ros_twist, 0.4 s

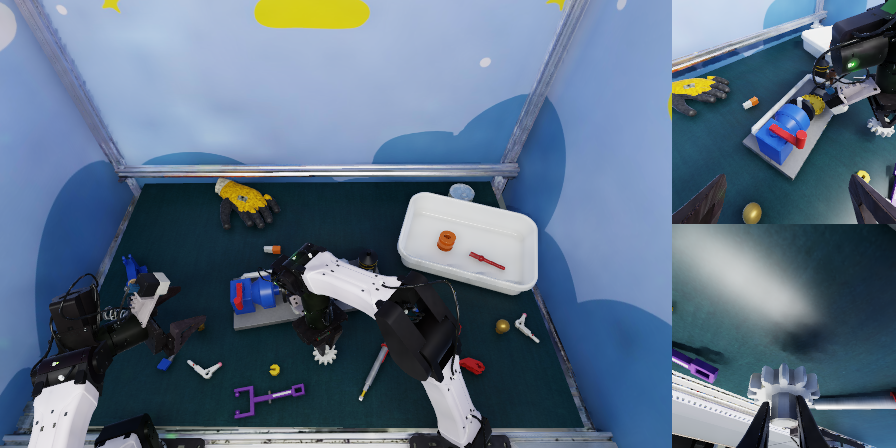R 200 -36 65, -30 -10 -95, 57 -82 -9, 18. L 234 235 195, 65 -66 -38, -71 -70 0, 89. Camera -125 -58 883, 64 -1 -77, -1 -100 0

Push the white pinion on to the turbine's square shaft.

right_twist: {linear: {x: 0.048, y: 0.037, z: 0.035}, angular: {x: 0.62, y: 0.06, z: 0.21}}
right_gripper: {position: 0.000}
left_twist: {linear: {x: 0.000, y: 0.000, z: 0.000}, angular: {x: 0.00, y: 0.00, z: 0.00}}
left_gripper: {position: 0.089}
